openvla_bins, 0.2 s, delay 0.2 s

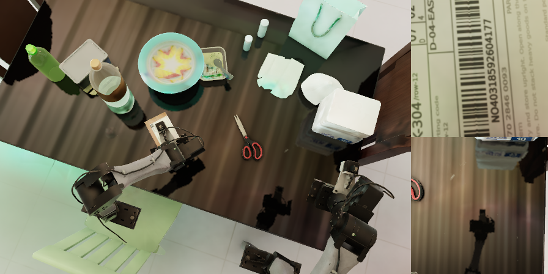R 359 152 926, 14 -22 97, 96 29 -7, 92. L -133 33 1211, -21 -23 95, 90 -42 10, 91. Camera 1249, 0 -23 -97

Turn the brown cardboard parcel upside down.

128 128 128 128 128 128 255 126 126 132 127 127 125 255
